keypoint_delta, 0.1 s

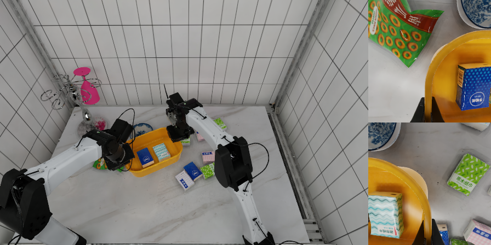R -40 762 551, -23 96 15, 88 14 45, 6. L -246 761 440, 1 96 28, 87 -14 47, 6. Camera 878, -1 76 65, 100 1 0

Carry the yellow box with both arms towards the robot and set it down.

R498490496503500501493499495 L500488497495501499505499505
